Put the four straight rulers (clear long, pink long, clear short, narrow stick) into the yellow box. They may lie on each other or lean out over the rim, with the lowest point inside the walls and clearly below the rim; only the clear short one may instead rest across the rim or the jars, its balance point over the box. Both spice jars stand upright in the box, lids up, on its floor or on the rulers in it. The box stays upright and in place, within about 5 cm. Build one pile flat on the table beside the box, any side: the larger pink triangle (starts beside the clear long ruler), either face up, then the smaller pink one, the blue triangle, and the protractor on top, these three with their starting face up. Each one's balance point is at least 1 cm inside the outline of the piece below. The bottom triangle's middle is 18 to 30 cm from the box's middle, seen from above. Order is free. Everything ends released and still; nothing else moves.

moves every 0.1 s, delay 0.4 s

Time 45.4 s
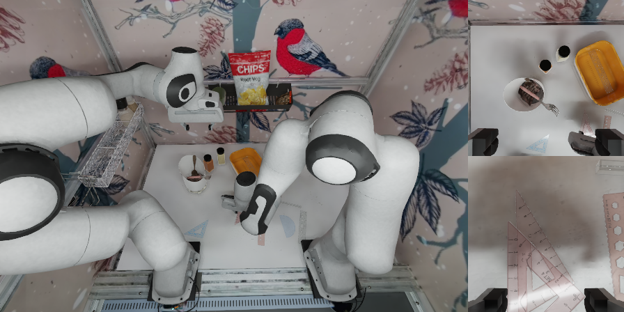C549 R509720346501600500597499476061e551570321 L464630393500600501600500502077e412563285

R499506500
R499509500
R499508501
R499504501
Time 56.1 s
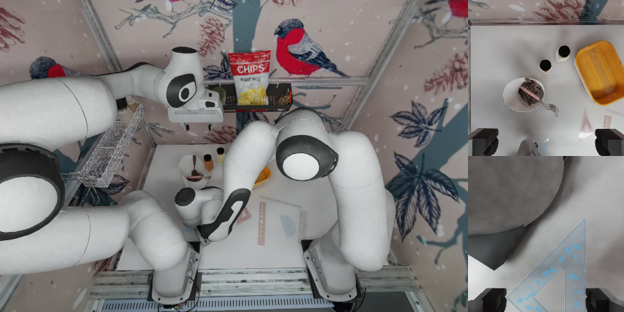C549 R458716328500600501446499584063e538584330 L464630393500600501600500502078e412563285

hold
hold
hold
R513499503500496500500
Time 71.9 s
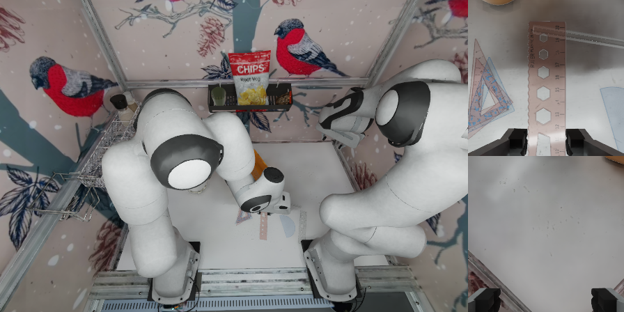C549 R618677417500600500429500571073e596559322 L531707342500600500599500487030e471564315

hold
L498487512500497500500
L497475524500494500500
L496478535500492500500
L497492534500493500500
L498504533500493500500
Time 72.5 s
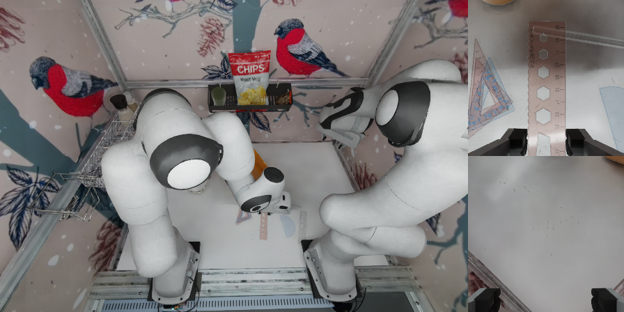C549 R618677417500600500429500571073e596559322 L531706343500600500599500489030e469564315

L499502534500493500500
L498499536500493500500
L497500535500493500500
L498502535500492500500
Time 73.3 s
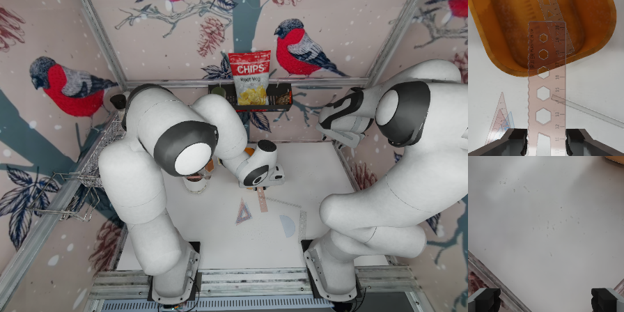C549 R618677417500600500429500571073e596559322 L527700372501600500599499512030e467564321

L498501535500493500500
L498501535500493500500
L498501535500492500500
L497501536499492501500
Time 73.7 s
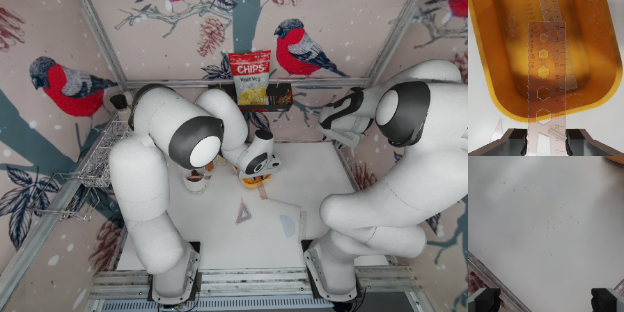C549 R618677417500600500429500571073e596559322 L526699386501600501597499524030e470567326

L498501536499493501500
L499502535500493500500
L498505535501494500500
L498516528500497500500
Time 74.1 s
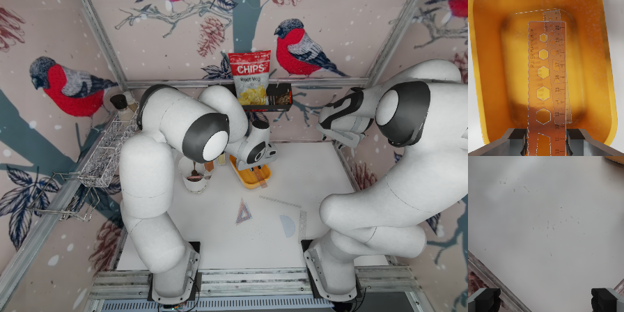C549 R618677417500600500429500571073e596559322 L524699401500600500594500535030e472570332

L499524523
L501518512
L502516505
L502516499
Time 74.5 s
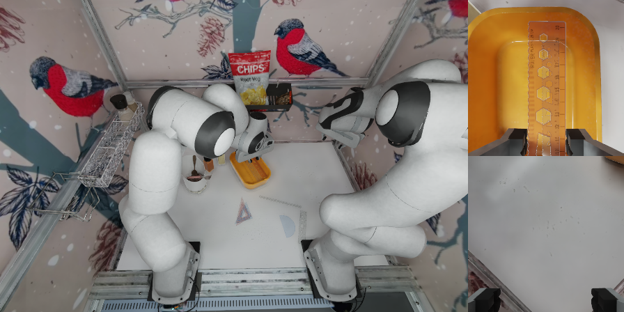C549 R618677417500600500429500571073e596559322 L523701414500600501591500543030e475575338

L500522500
L500516502
L501508502
L501507501
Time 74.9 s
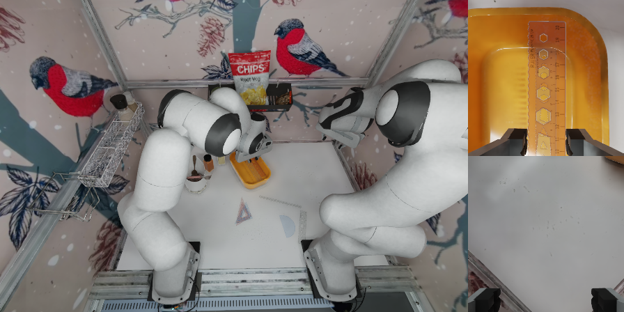C549 R618677417500600500429500571073e596559322 L523709417500600500591500542030e478580343

L500511500
L501511502
L501509502
L501508502
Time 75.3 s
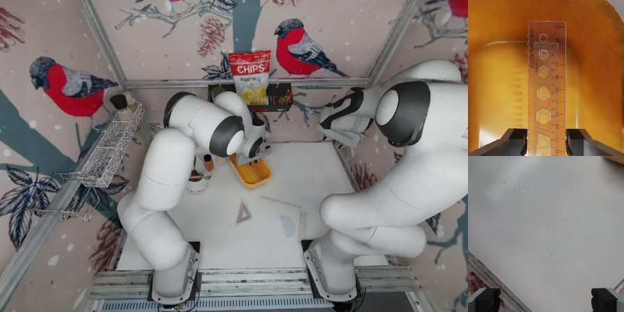C549 R618677417500600500429500571073e596559322 L523714417500600500591500542030e480583345

L500509501
L501508501
L501504501
L501502502
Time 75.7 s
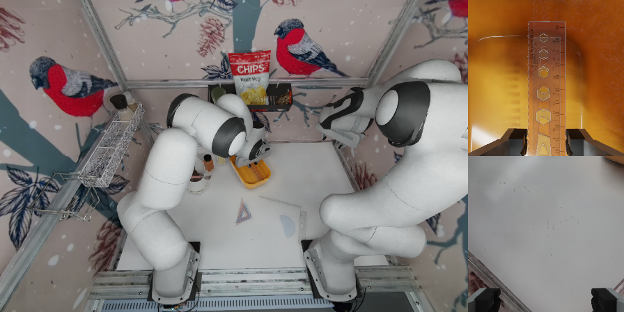C549 R618677417500600500429500571073e596559322 L523717417500600500591500542030e481585346

hold
hold
hold
hold
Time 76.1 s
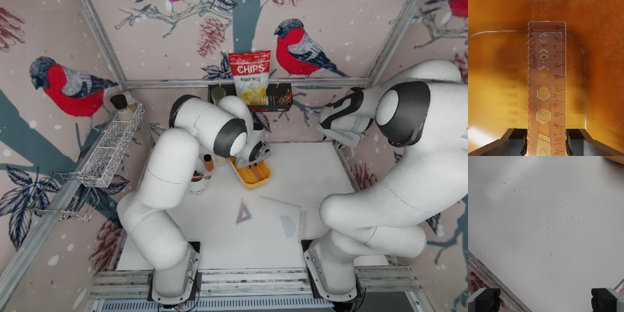C549 R618677417500600500429500571073e596559322 L523719417500600500591500542030e481586347

hold
hold
hold
hold
L500500500500500501514
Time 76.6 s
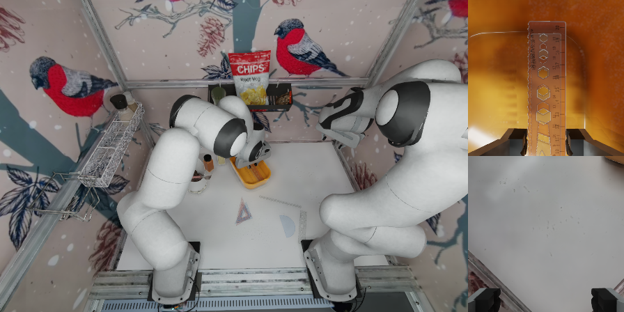C549 R618677417500600500429500571073e596559322 L523719417500600500591500542030e481586347

L500500500500500501511
L500500500500500500507
hold
hold
hold
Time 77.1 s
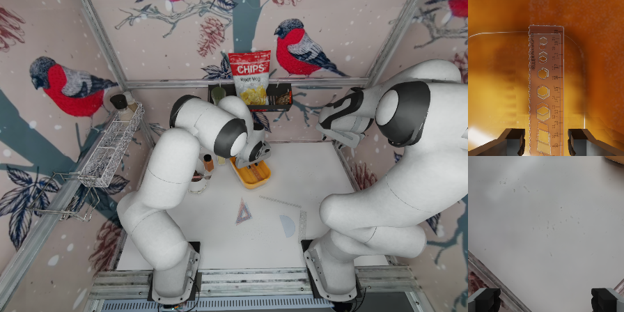C549 R618677417500600500429500571073e596559322 L523719417500600500591500542042e482586347

L500489499
L499477500
L498466499
L498465499
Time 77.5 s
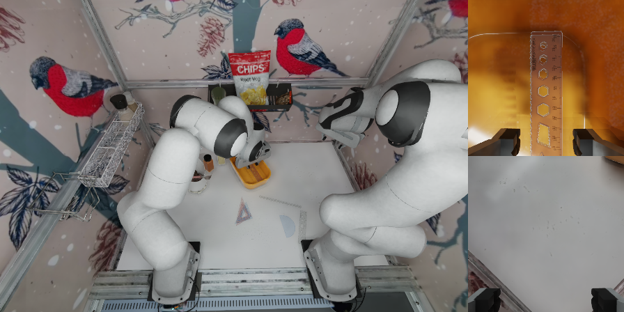C549 R618677417500600500429500571073e596559322 L523719417500600500591500542042e481586347

L507473488500502501500
L515479479500504501500
L521489472500505501500
L519495474500506501500
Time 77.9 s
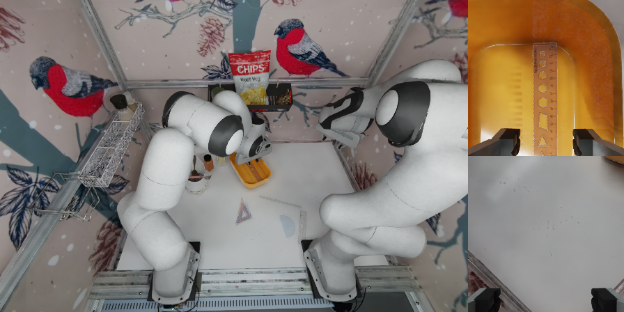C549 R618677417500600500429500571073e596559322 L523708417501600500591499542042e478580342

L518500475500507500500
L519500475500507500500
L520499474500507500500
L519499475501507500500
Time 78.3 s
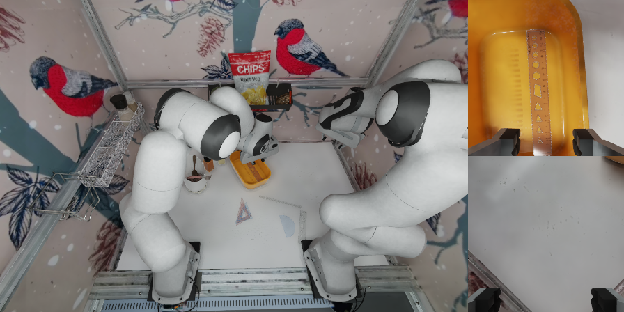C549 R618677417500600500429500571073e596559322 L530702409500600500593500536042e477576337

L519499474501507500500
L519499474500507500500
L519499474500506500500
L520499476500506500500
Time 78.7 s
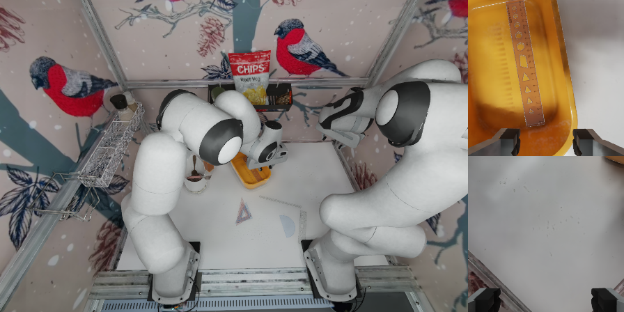C549 R618677417500600500429500571073e596559322 L540703397500600500597500524042e479575333

L520499475500507500500
L520499475500507500500
L519499475500507500500
L520500475500507501500
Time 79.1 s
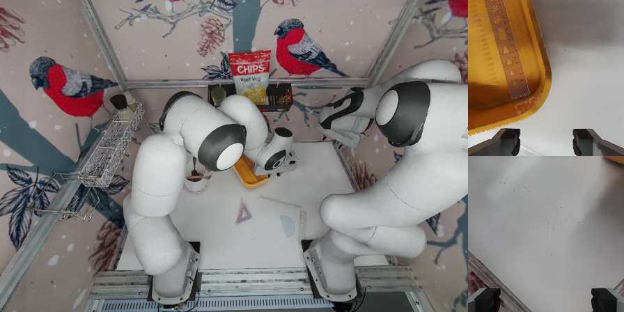C549 R618677417500600500429500571073e596559322 L548703386500600500599500514042e481575330

L520500475500507501500
L521500476501507500500
L521500476501507500500
L520500476500506500500
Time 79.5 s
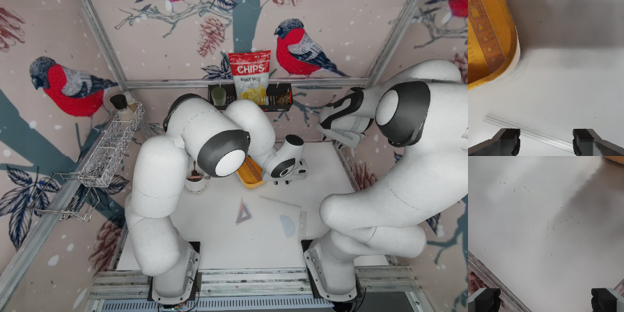C549 R618677417500600500429500571073e596559322 L557703375500600500600500503042e484575326

L521500476500506501500
L521500476500507501500
L521501475500507500500
L521502475500507500500
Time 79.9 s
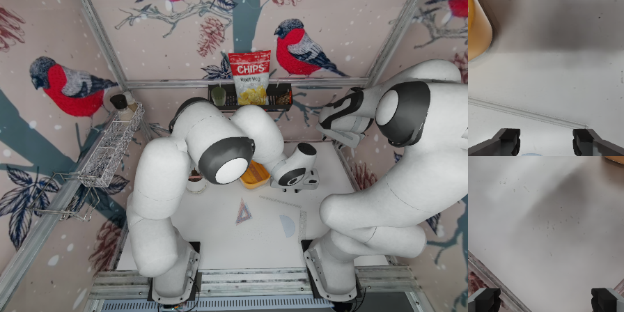C549 R618677417500600500429500571073e596559322 L566703364501600500600500492042e487576323

L511501487500504500500
L510505490500503500500
L509509491500504500500
L512511486500505500500
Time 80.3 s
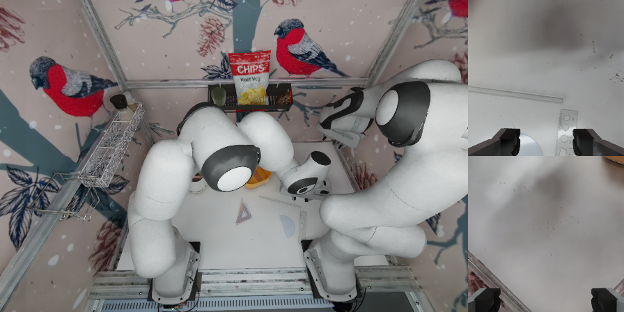C549 R618677417500600500429500571073e596559322 L573703355500600500598500482042e489577321

L508506492
L503505499
L501508501500501500500
L501511498
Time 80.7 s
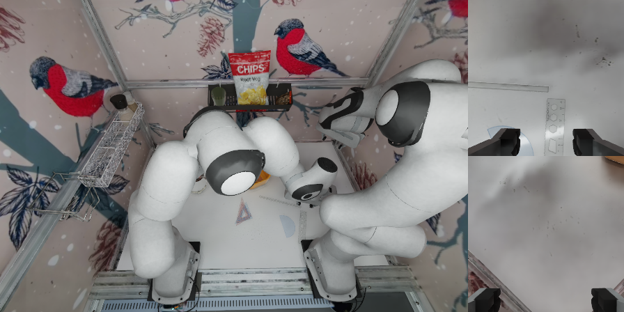C549 R618677417500600500429500571073e596559322 L578705349500600500597500476042e492579320

L503509498
L502506499
L502506499501501500500
L502508499
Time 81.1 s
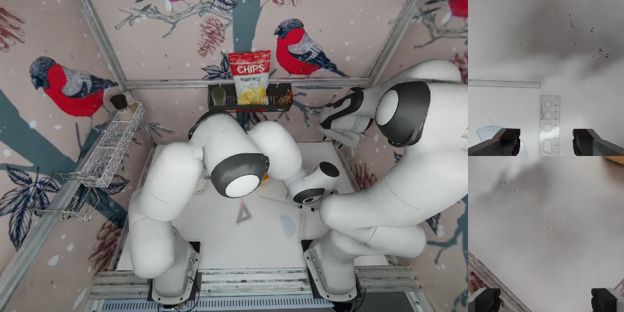C549 R618677417500600500429500571073e596559322 L579709347500600500597500474042e495581321

L502506499
L501503501
hold
hold
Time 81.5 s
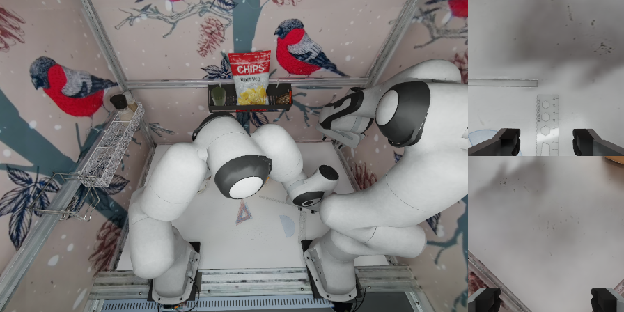C549 R618677417500600500429500571073e596559322 L580712347501600500596500473042e496583321

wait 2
L501510501
L501518501
L502522501
L502512501
L501506500
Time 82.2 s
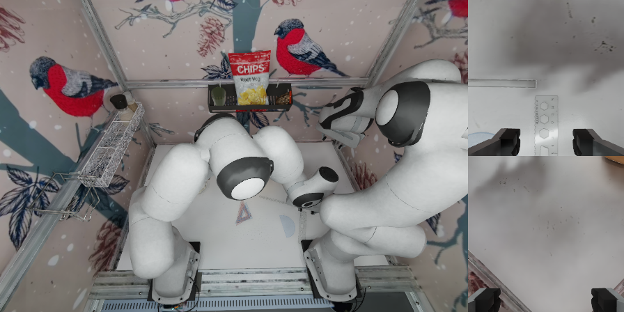C549 R618677417500600500429500571073e596559322 L580714347500600501596500473042e498585321

L500506500
L499510500
L501509501
L501506501
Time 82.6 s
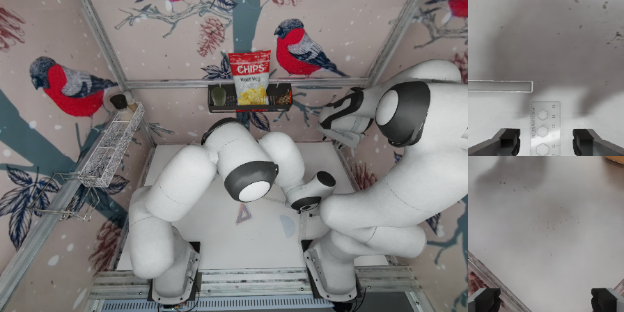C549 R618677417500600500429500571073e596559322 L581720347501600501596500473042e501589322

L501504500
L500505500
L500505500
L500504500
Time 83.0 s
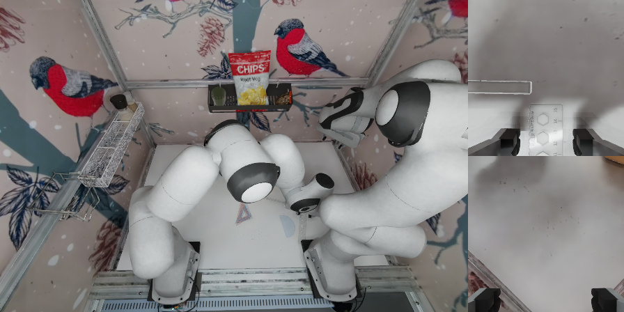C549 R618677417500600500429500571073e596559322 L580723347500600501596500473042e502590323

L500502500
L501502500
L501501501
hold
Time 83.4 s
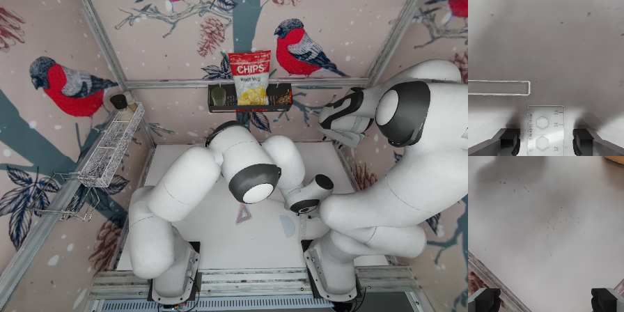C549 R618677417500600500429500571073e596559322 L580725347500600500596500473042e503591323

hold
hold
hold
L500501500500500501495
L500501500500500501495
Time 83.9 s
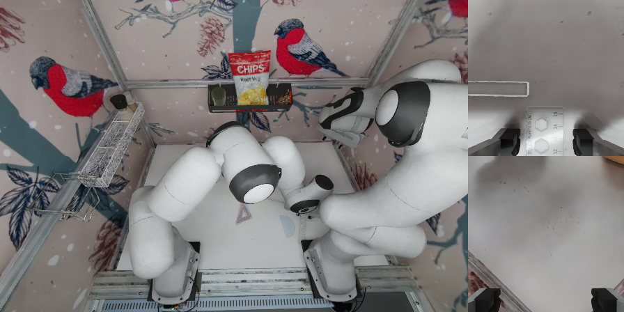C549 R618677417500600500429500571073e596559322 L580725347500600501596500473042e503592323

L500501500500500500495
L499501500500500500495
L499501500500500500495
L499501500500500500495
L499501500500500500495
L499501500500500500495
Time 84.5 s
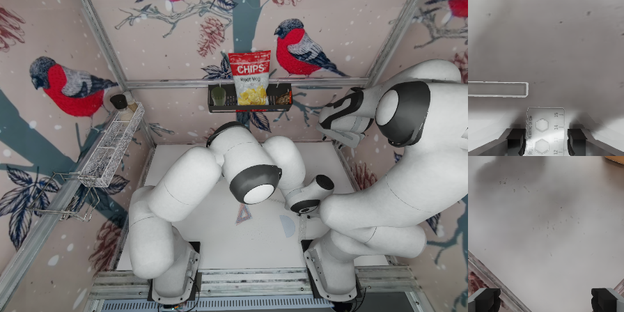C549 R618677417500600500429500571073e596559322 L581725347500600501596500473031e503592323

L499501500500500500495
L499493500500500500508
L499485500
L499473500
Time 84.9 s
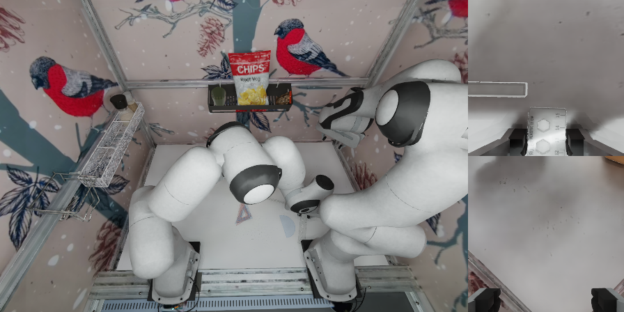C549 R618677417500600500429500571073e596559322 L581725347500600501596500473030e503592323

L500465500
L500462499
L499461499
L499475498
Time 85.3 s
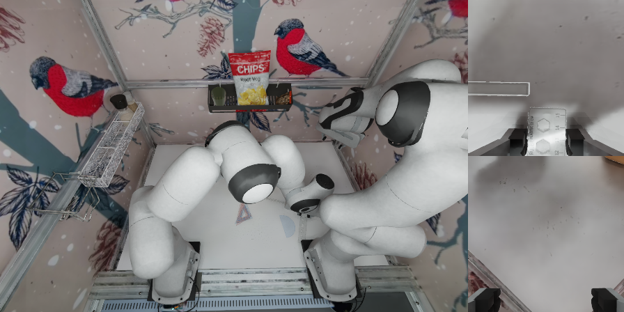C549 R618677417500600500429500571073e596559322 L581722347500600501596500473030e502590322

L499491499
L500503499
hold
L502495499
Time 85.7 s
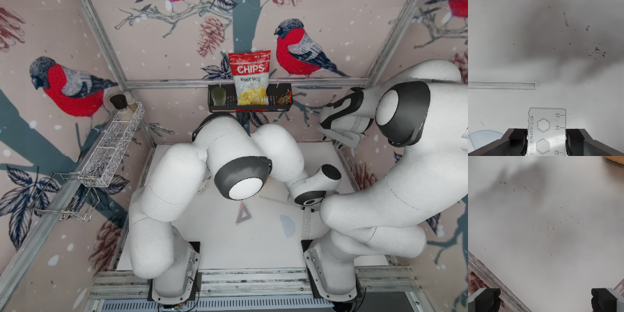C549 R618677417500600500429500571073e596559322 L581706348500600501596500473030e496582320

L501496499
L500498499
hold
hold
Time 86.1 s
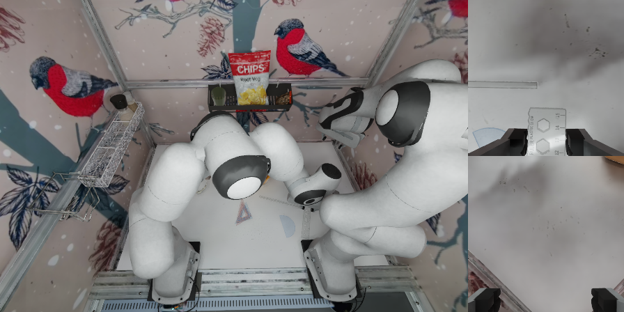C549 R618677417500600500429500571073e596559322 L580708347500600501596500473030e495582320

hold
hold
hold
L493488510500497500500
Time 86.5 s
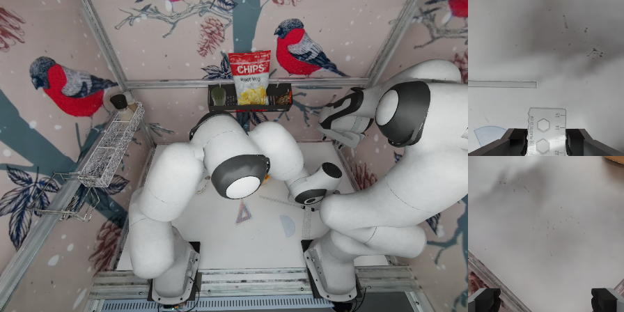C549 R618677417500600500429500571073e596559322 L581707347500600501596500473030e493580320

L485476519500494500500
L478478527500493501500
L477491525500493501500
L480504524500493500500
L480502525500493500500
L479498526500493500500
L479497525500493500500
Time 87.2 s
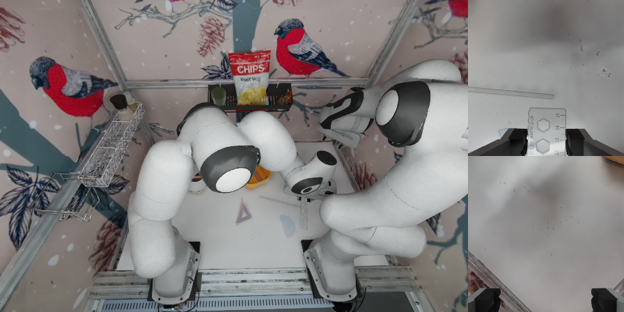C549 R618677417500600500429500571073e596559322 L573700357499600500598501482030e488576321

L479499525500493500500
L479500526500493500500
L479499526500493500500
L480499525500493500500
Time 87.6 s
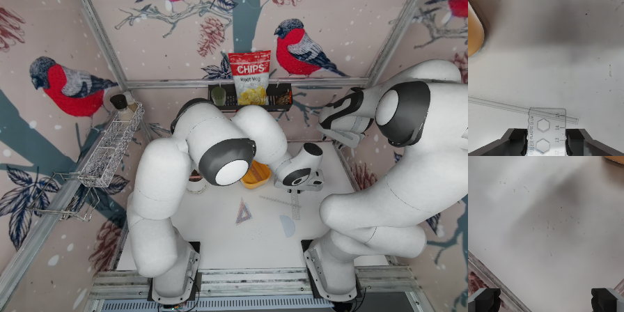C549 R618677417500600500429500571073e596559322 L565700368500600500600500493030e486575324

L480499525500493500500
L480499526500493500500
L479499526500493500500
L479499525500492500500
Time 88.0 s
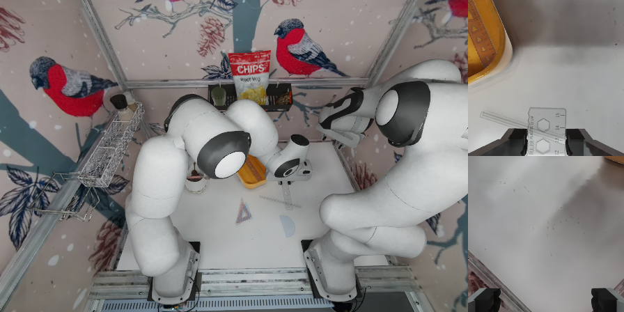C549 R618677417500600500429500571073e596559322 L556700379500600500600500504030e483574327

L479499525500493500500
L480499525500493500500
L480499526500493500500
L481499526500493500500
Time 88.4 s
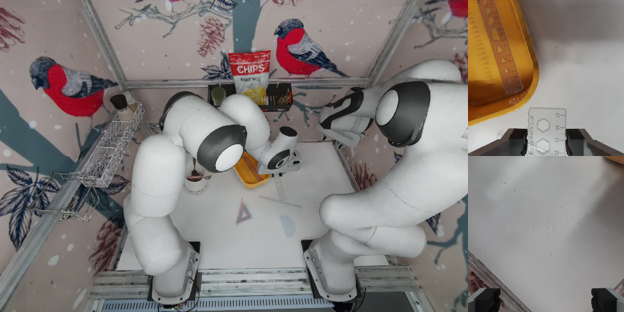C549 R618677417500600500429500571073e596559322 L547700390500600500599500516030e480574330

L480500526500493500500
L480500527500493500500
L480500527500493501500
L481499527499493501500
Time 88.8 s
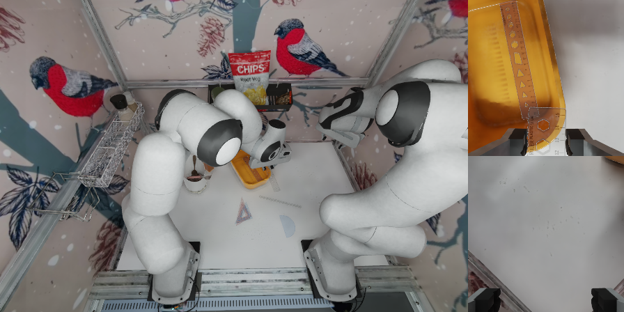C549 R618677417500600500429500571073e596559322 L538700401500600500596500526030e478574333

L482500526499493500500
L481500526500492500500
L480502526500493500500
L481504526500494501500
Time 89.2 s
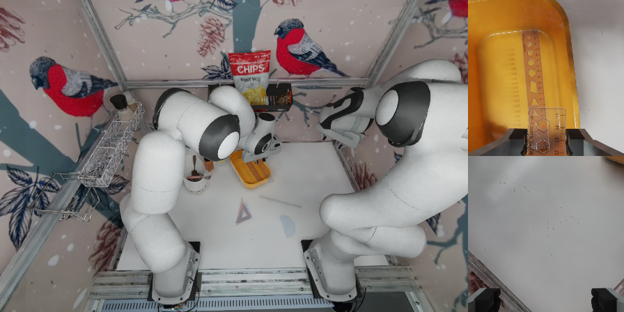C549 R618677417500600500429500571073e596559322 L530700411500600500594500535030e477575337

L485514522
L489523517
L496528508
L501524503
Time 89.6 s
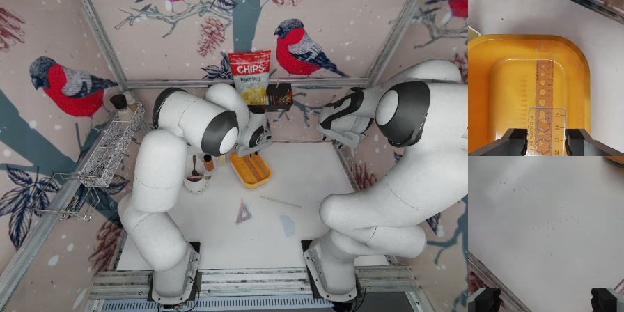C549 R618677417500600500429500571073e596559322 L522700422500600500589500545030e476578341

L502518500
L501509500
L500508501
L501508501
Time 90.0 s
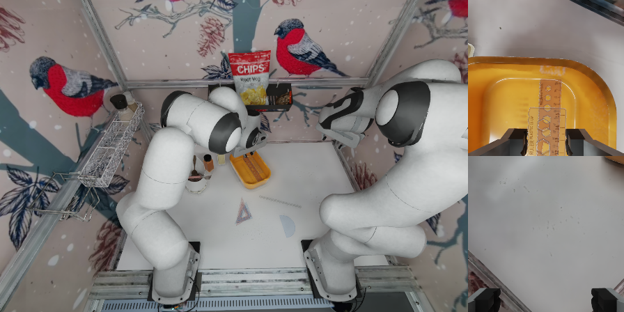C549 R618677417500600500429500571073e596559322 L517709427499600500588501547030e477583347

L501511501
L501510501
L501507501
L501507501
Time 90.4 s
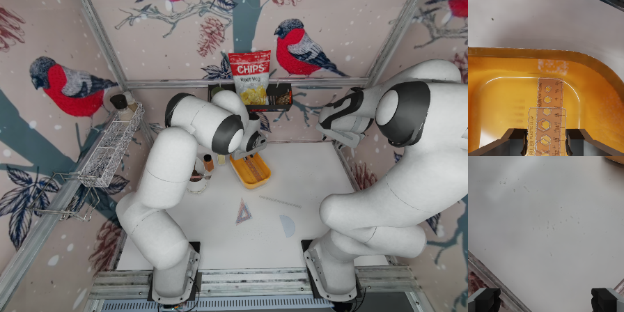C549 R618677417500600500429500571073e596559322 L518714427499600500588501547030e479586349

L500508501
L500507501
L501503501
hold
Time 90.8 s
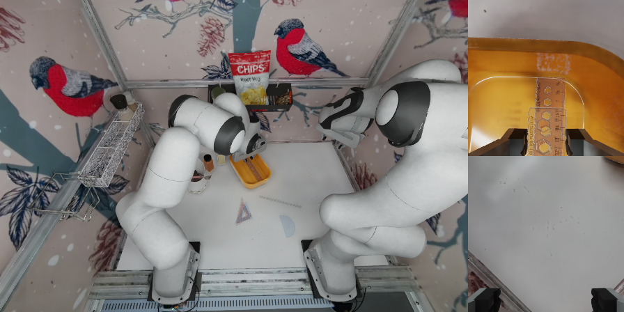C549 R618677417500600500429500571073e596559322 L518718427499600500588501547030e480588350

hold
hold
hold
L500500500500500500514
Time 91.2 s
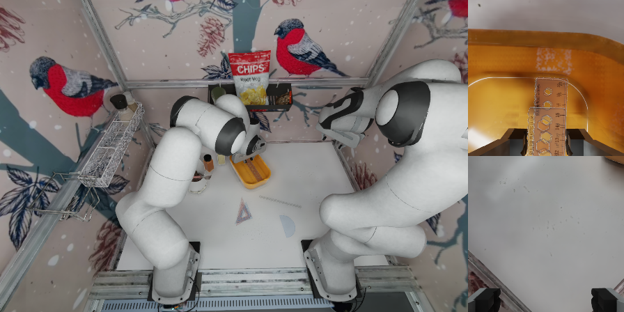C549 R618677417500600500429500571073e596559322 L518719427499600500588501547030e481589351

L500500500500500500509
L500500500500500500505
hold
hold
hold
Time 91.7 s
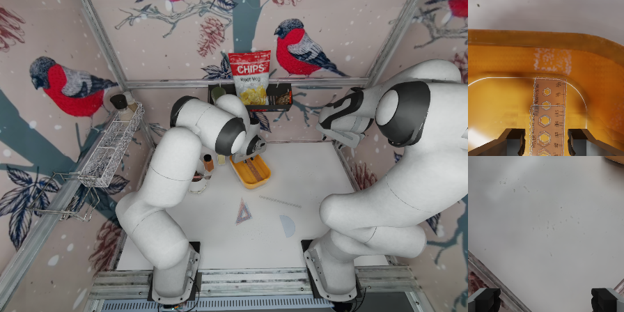C549 R618677417500600500429500571073e596559322 L518720427499600500588501547041e481589351

hold
hold
L500489500
L500478500
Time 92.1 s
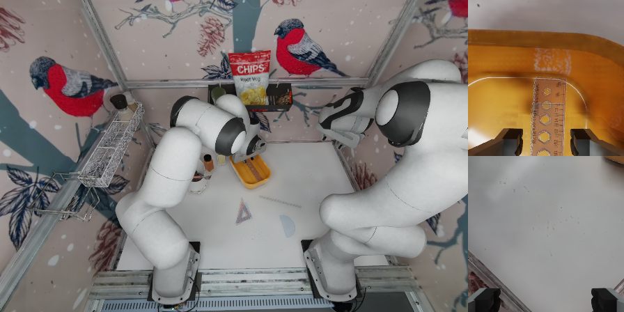C549 R618677417500600500429500571073e596559322 L518720427499600500588501547038e480588350

L499466499
L498465498
L505472487500497500500
L511479476500494500500
L515489468500492501500
L514496469501490501500
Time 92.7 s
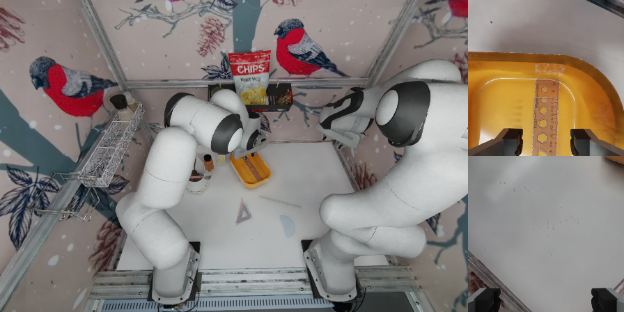C549 R618677417500600500429500571073e596559322 L518708427500600500589500547038e478583346

L513500471501489501500
L514500470501490500500
L515498470500490500500
L515499471501489500500
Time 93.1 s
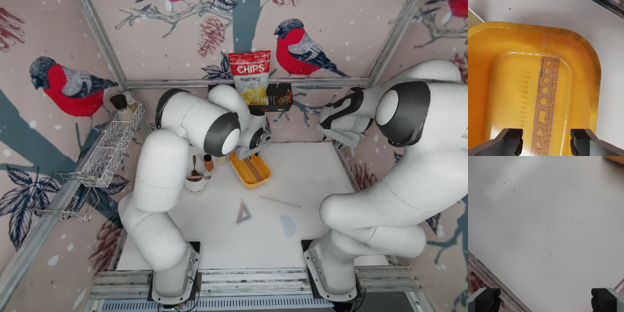C549 R618677417500600500429500571073e596559322 L523702418500600499584500555038e477578340

L514500471501489501500
L514500470501490500500
L514499470500490500500
L513499471500489500500
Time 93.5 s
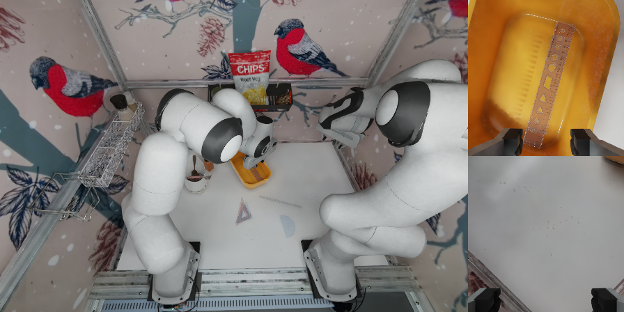C549 R618677417500600500429500571073e596559322 L531703404500600499572501569038e479575333

L514499470501489500500
L515499470501489500500
L514499470501490500500
L514499472500490500500
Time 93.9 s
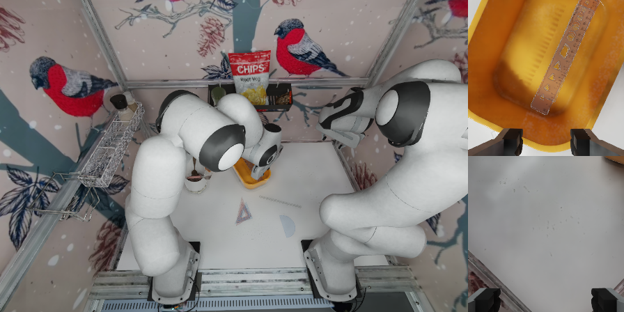C549 R618677417500600500429500571073e596559322 L537703392500600499561501579038e481573328

L514500471500489500500
L514501471500489500500
L508500483501494500500
L506505487501495500500
